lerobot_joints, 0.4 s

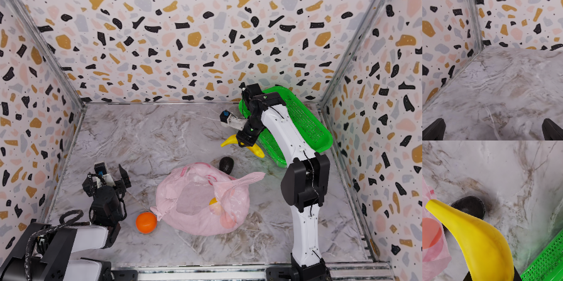R joints 16 127 124 -79 -10 -44, 434 -149 150, 9 20 -97, 87 -49 -2, 26. L joints -10 82 8 62 -31 0, 332 335 122, 91 37 -18, 36 -93 -9, 94. Camera -82 -14 924, 56 -2 -83, -2 -100 1
{"right_j1.pos": 15.9, "right_j2.pos": 126.9, "right_j3.pos": 123.8, "right_j4.pos": -78.7, "right_j5.pos": -9.6, "right_j6.pos": -43.6, "right_grip.pos": 28, "left_j1.pos": -10.4, "left_j2.pos": 81.6, "left_j3.pos": 7.7, "left_j4.pos": 61.6, "left_j5.pos": -31.4, "left_j6.pos": 0.4, "left_grip.pos": 100}

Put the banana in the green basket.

{"right_j1.pos": 0.1, "right_j2.pos": 133.0, "right_j3.pos": 137.0, "right_j4.pos": -82.7, "right_j5.pos": -9.1, "right_j6.pos": -38.3, "right_grip.pos": 0, "left_j1.pos": -10.4, "left_j2.pos": 81.6, "left_j3.pos": 7.7, "left_j4.pos": 61.6, "left_j5.pos": -31.4, "left_j6.pos": 0.4, "left_grip.pos": 100}
